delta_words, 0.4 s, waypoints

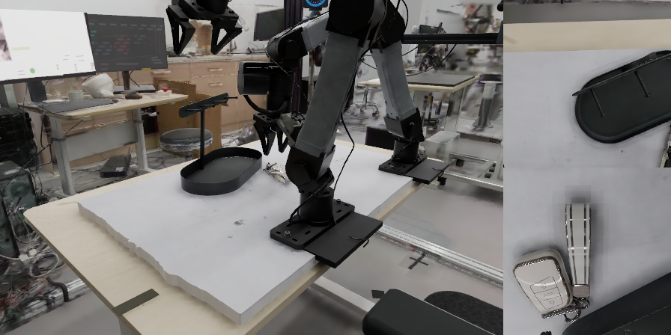R 54 251 828, -9 99 12, -86 -1 -51, 43. L -110 9 740, -38 86 35, 69 1 72, 92. Camera 327, 0 34 94, 100 0 0

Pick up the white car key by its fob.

R right 22 down 40 near 23 tipright 2 close 1 L right 0
